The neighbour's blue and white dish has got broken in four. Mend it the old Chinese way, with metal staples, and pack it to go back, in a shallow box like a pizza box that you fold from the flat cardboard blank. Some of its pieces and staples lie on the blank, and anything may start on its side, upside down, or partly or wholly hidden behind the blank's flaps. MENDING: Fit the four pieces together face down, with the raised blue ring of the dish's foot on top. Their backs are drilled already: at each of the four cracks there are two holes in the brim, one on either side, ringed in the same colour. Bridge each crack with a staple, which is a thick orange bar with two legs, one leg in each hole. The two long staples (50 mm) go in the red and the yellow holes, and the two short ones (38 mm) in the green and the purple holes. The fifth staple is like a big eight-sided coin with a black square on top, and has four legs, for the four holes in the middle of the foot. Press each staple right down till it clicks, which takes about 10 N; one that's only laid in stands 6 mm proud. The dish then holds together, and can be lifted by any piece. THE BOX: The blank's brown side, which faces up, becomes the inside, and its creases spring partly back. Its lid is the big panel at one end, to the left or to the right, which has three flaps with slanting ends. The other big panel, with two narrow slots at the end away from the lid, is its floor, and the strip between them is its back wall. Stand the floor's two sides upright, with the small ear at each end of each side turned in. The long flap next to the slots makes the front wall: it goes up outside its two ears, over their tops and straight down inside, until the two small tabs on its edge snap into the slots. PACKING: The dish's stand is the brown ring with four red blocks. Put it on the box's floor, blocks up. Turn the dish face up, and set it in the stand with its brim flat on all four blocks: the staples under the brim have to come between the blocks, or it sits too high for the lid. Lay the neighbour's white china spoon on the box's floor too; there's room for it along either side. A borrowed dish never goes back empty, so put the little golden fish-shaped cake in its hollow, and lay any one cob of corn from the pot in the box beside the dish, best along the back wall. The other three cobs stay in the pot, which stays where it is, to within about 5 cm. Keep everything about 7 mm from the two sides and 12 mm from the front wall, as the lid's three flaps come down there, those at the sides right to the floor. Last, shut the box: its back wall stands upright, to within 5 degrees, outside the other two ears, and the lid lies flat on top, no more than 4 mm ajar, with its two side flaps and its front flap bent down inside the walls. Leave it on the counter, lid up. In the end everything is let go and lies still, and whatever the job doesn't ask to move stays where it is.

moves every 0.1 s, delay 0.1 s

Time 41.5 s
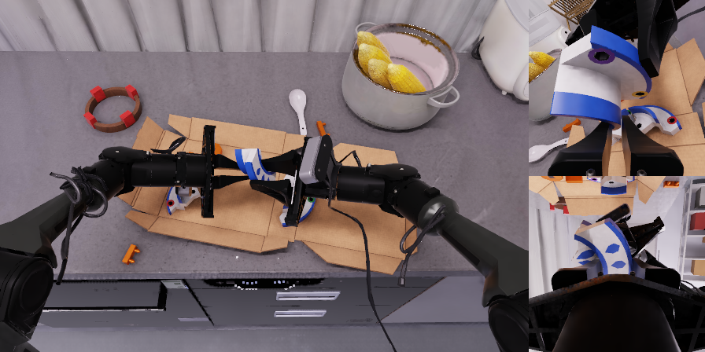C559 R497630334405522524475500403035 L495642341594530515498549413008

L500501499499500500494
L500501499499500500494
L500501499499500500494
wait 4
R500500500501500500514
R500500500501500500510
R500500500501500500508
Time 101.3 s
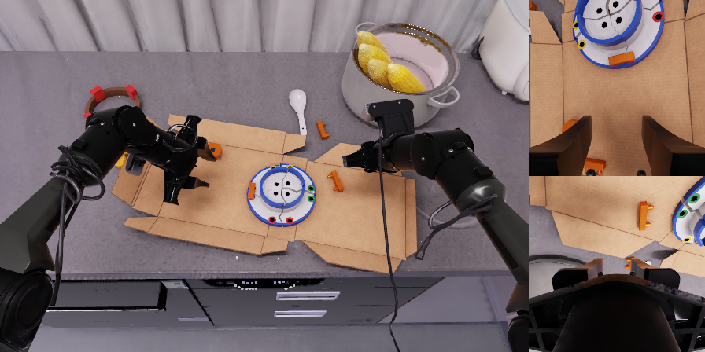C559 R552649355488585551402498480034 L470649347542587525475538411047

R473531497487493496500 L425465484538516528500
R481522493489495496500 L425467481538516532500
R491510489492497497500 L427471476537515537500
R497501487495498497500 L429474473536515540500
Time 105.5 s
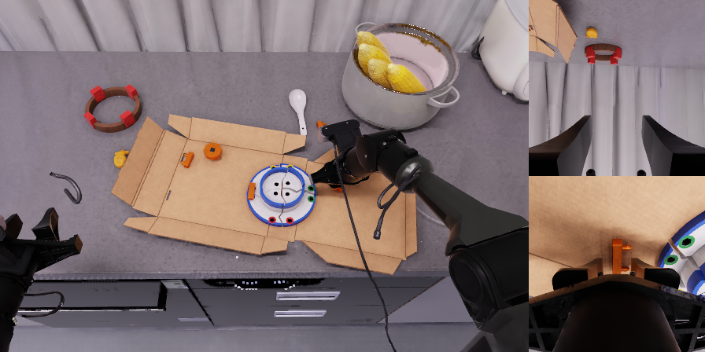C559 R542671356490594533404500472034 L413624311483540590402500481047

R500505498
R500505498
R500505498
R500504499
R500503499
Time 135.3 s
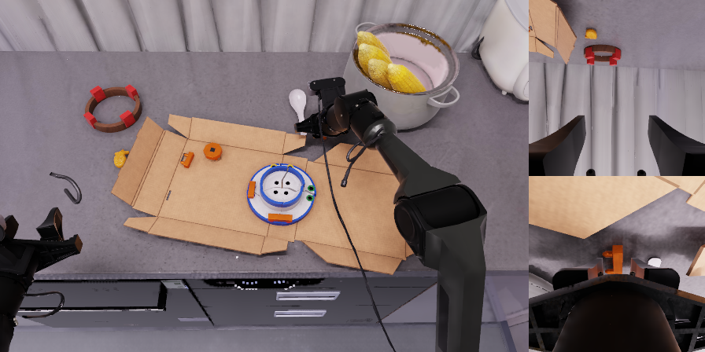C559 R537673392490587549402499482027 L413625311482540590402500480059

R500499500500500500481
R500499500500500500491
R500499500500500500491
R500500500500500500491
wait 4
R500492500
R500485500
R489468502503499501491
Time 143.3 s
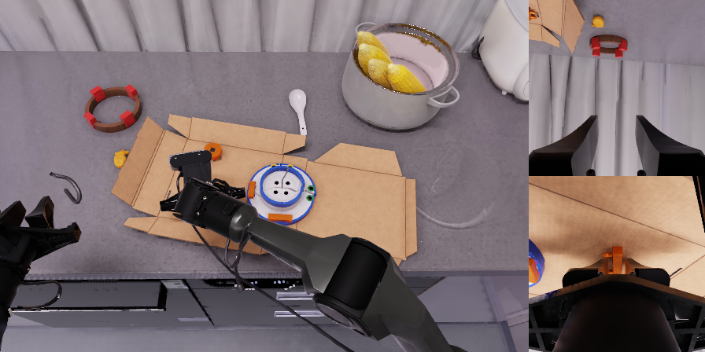C559 R470671344491587549402501482020 L416618316487541590401504483035

R529454491493494505500 L550521556471507485500
R544448488491491509500 L558538549468505487500
R555448488490490511500 L561544542467504490500
R555447487494489515500 L562549532468502493500
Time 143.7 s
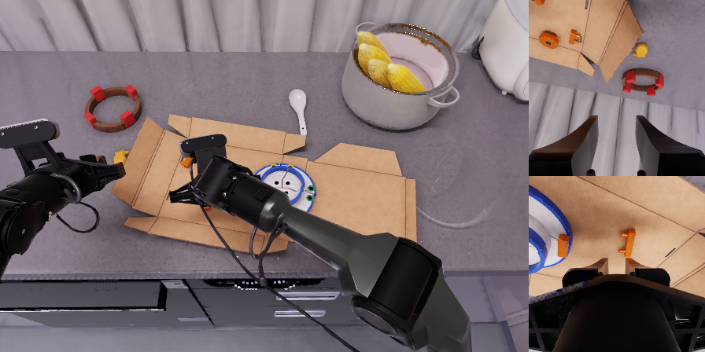C559 R482653340481589541404492474020 L435627339503572569402515488035

R550446485498488518500 L562549525470501496500
R547446485504490519500 L561551513472500499500
R546447486508492519500 L558552505473499501500
R547450488513496518500 L548549494476498504500
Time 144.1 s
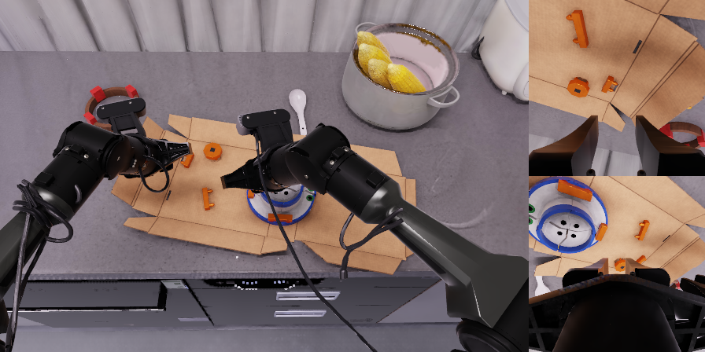C559 R500635336464585539409479464020 L454643348506588547402514486035

R549453490516499517500 L539544487478498505500
R553460492518504514500 L526535481482498506500
R557466494520508512500 L516526479484498506500
R561477495520512508500 L504514478488498505500
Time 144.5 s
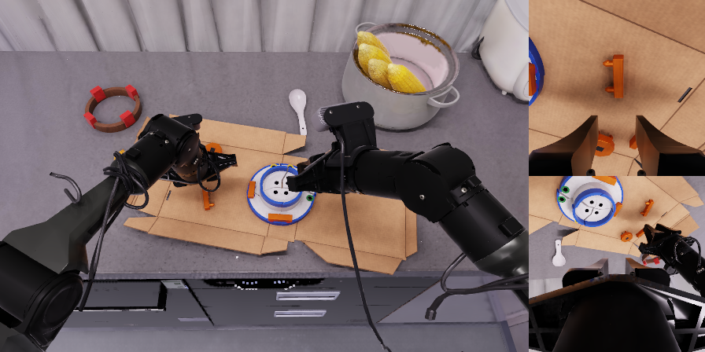C559 R524617329453568557413475458020 L470663349501597525401505484035

R565485497520516505500 L497505478491498504500
R567497497518520501500 L492496480494498503500
R569504498516522499500 L491492482495498502500
R569514497514524496500 L490490483495498502500
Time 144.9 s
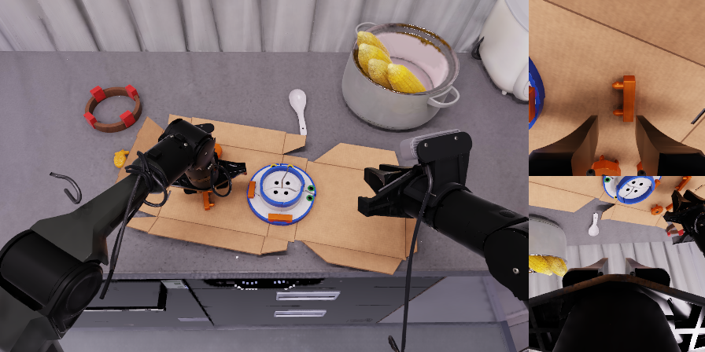C559 R545613323464554576407483468020 L471667347499598521401503483035

R571519497512526494500 L490490483496498502500
R570524496509528494500 L490490483496498502500
R572526495507530494500 L490489484496498502500
R562523496505527496500 L491490485497499502500
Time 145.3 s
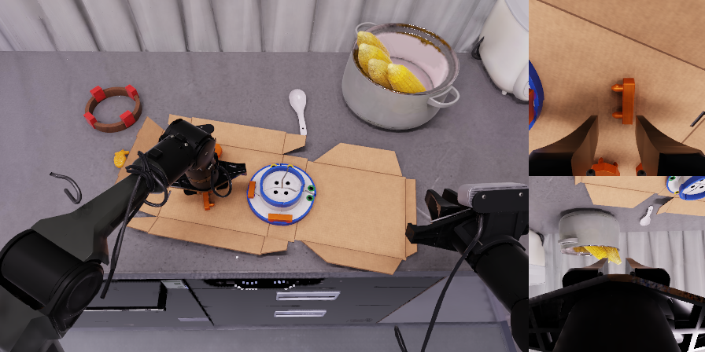C559 R569619316493545589400496495020 L471667347499598520402503482035

R552519498504523498500 L493491489
R531511505503514500500 L496495493
R516504511502507502500 L498499497
R507500514501503503500 L499501498
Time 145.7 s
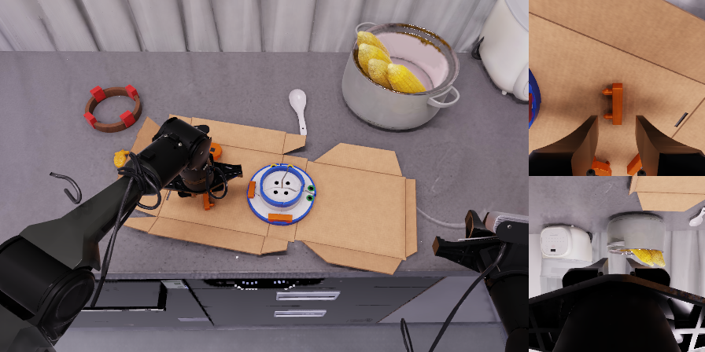C559 R584625311517540590402502518020 L469664343498598518402501481035

R504499515501501504500
R503499515501501504500
R503499515501501503500
R502500514501501504500
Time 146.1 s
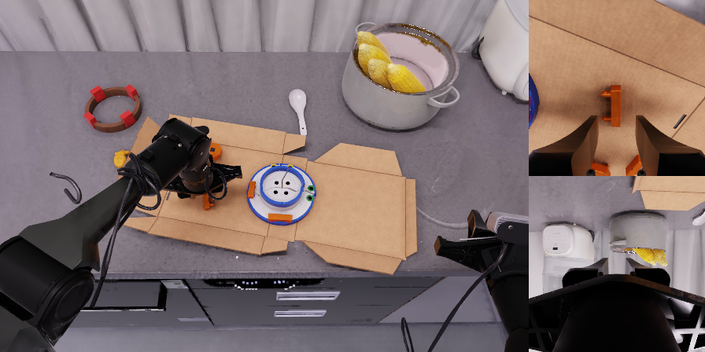C559 R585625311518540590402503518020 L469664343497598517402501481035

R502501511500501504500
R501500507
R499500503
R499498501
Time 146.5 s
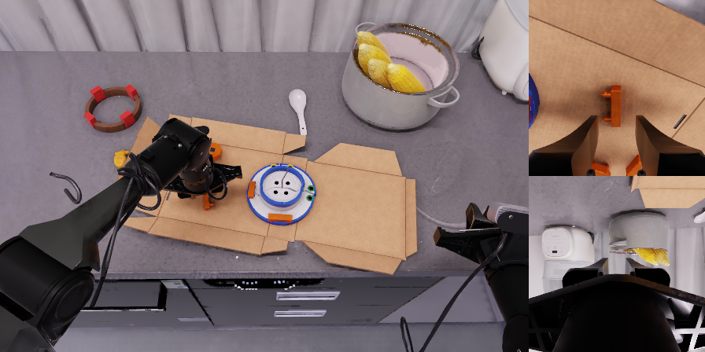C559 R586626314517541590402500519020 L469664343497598517402501481035

R500498500
hold
hold
hold
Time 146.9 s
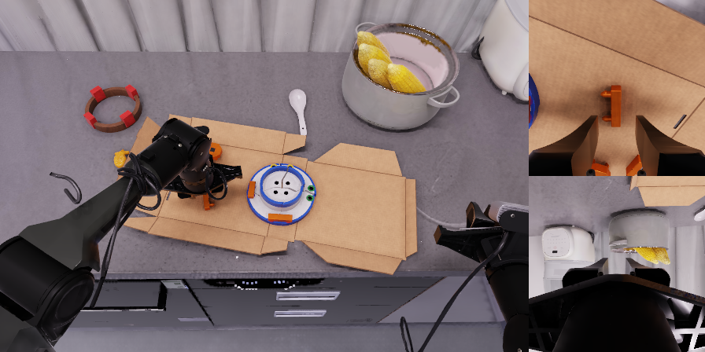C559 R586625315517540590402499520020 L469664343497598517402501481035

hold
L500506503500502500500
L499512505
L499512505500503500500
L500514506
L500515505
L500516505
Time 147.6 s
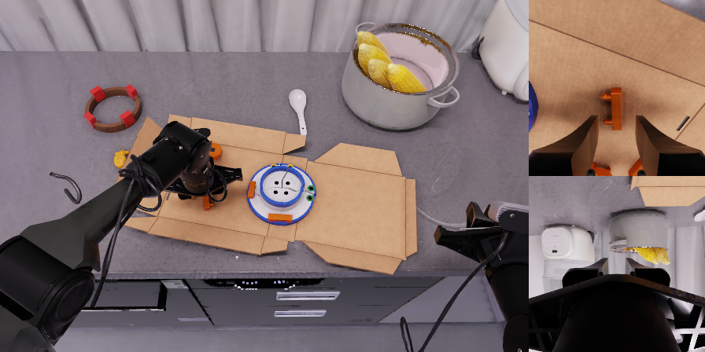C559 R586625315517540590402499519020 L469667343498598518401501484035

L499516505
L499515505
L499515505
L499514505
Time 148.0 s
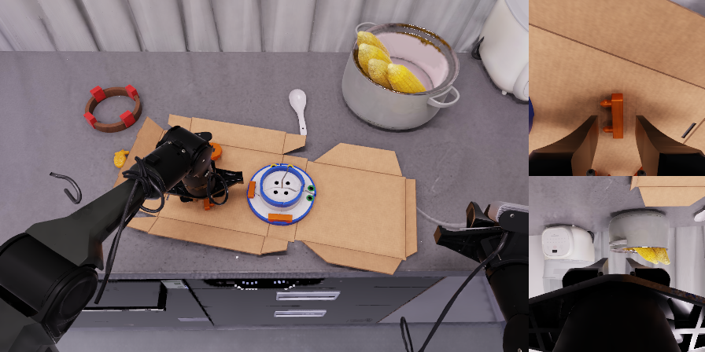C559 R586625315517540590402499519020 L469670343498598518401501484035

L499512504
L499509504
L499507504
L498506504
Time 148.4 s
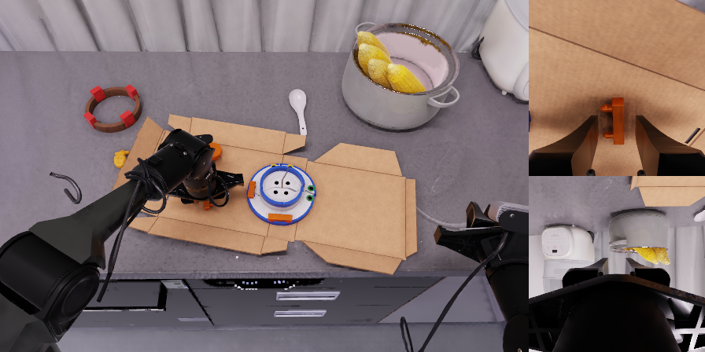C559 R586625315517540590402499519020 L469671344498598517401501484035

L498506504
L498506504
L499505503
L499503502
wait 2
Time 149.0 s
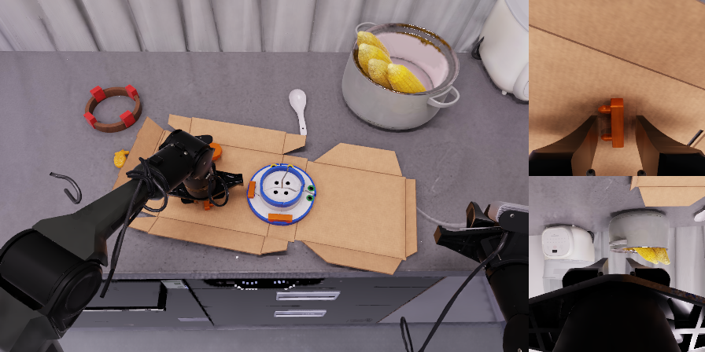C559 R586625315517540590402499519020 L469673344498598517401501484035

hold
hold
L500500500500500500466
L500500500500500500466
L500500500500500500480
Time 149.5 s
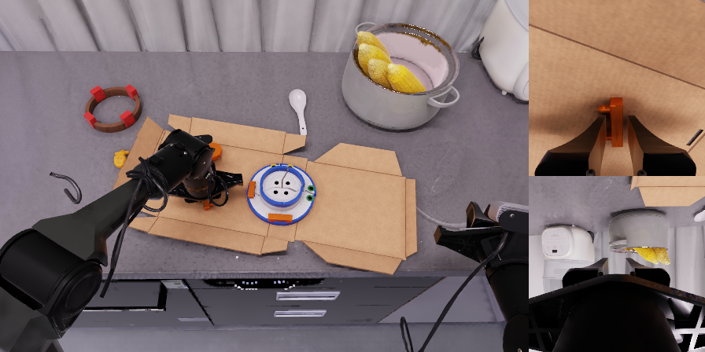C559 R586625315517540590402499519020 L469673344498598517401501484015

L500500500500500500491
L500500500500500500491
L500500500500500500491
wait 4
R489498512501491492540 L500493500
R478496523501483484540 L500486500
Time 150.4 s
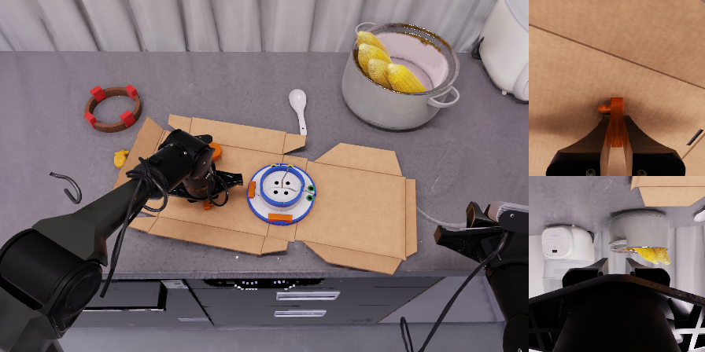C559 R585625315517540590402500519027 L469673344498598517401501484010

R460494536504473474532 L497477503499493494491
R448493543507467467513 L493470505499485489491
R435492542512463463500 L496468504497473479491
R426493537515462462500 L501468501496465472491
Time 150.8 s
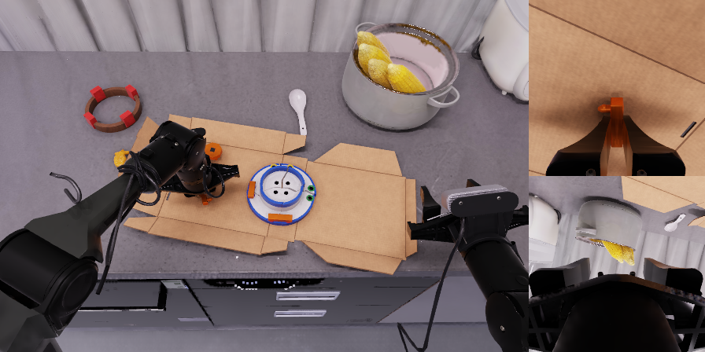C559 R572625326499536593404525489065 L468668346502599516403506476010

R419495527518463465500 L510468499493462467491
R416497518520464467500 L516469497492461465491
R414499506522466470500 L522468496490462464491
R413498497524467472500 L525466496489462463491
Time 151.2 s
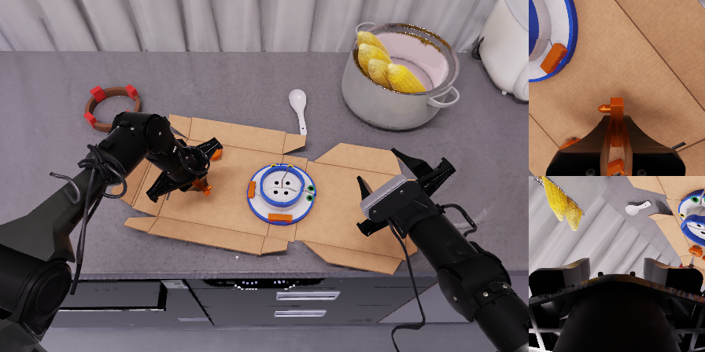C559 R541626336465526590440567457065 L469660346530594515432532434010

R416500486525469476500 L529462497487463462491
R418501479525470480500 L530459497486464461491
R431498474523474484500 L533457496483465460491
R442497473521478488500 L534455495481466459491
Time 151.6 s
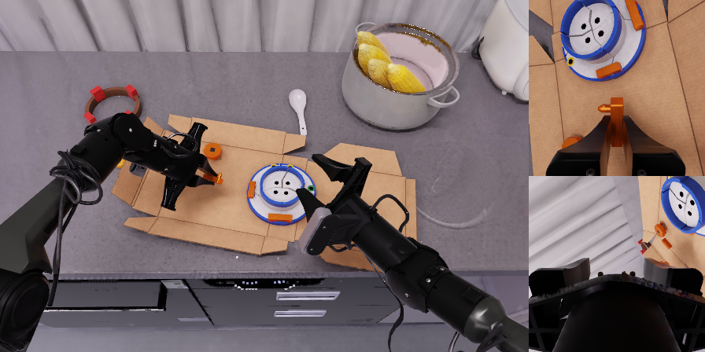C559 R516629332443520580472587459065 L475652344553583519472538412010

R468494481514487494500 L537453493477468459491
R487491490509494499500 L539452490475470458491
R498489495505498502500 L542454484471473458491
R501489496504499502500 L545456479468476458491
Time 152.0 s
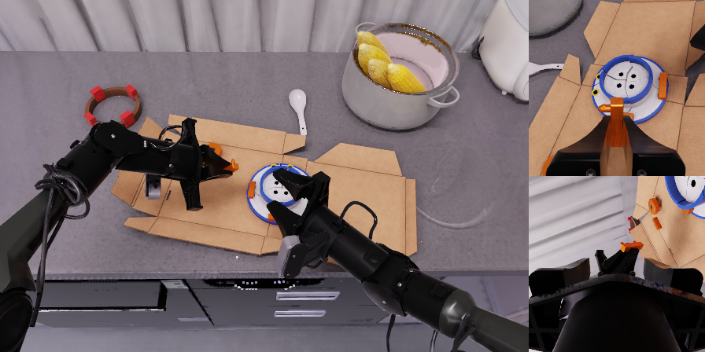C559 R504631327433517573486593466065 L485642342573564526517520403010

R502489496504499502500 L547464474471484465491
R502489496503499502500 L545472471475491472491
R502489496503499503500 L532479478483496481491
R502490497503500503500 L520483486490498487491
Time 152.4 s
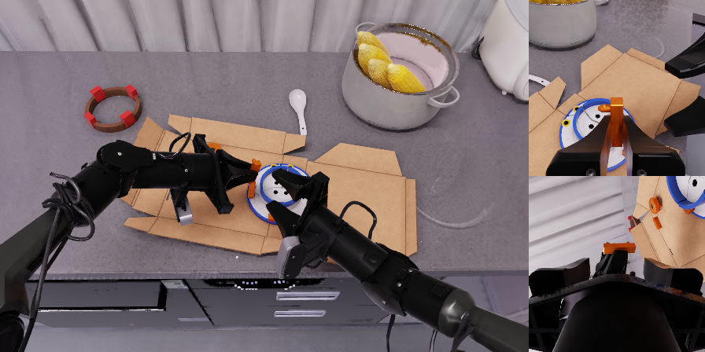C559 R504630327433516572487594467065 L497636336584548527536487408010

R503492498502500503500 L511484493494499490491
R502496499 L509484495496499492491
L509484495496500492491
L509484495496500492491
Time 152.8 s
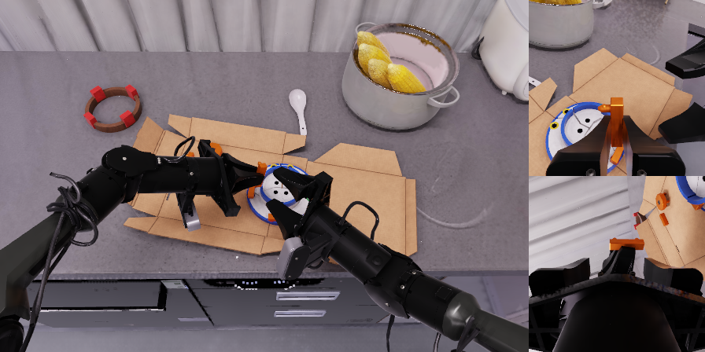C559 R504628326432513572485594469065 L498635335585546527538483409010

L507486495497501493491
L506489496498501495491
L504493496499501497491
L502496498
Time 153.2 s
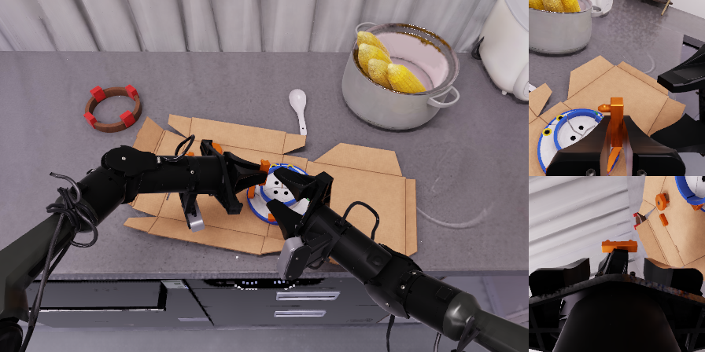C559 R505628326432513572485594469065 L500632334587542526537478410010

L501497499
hold
hold
hold
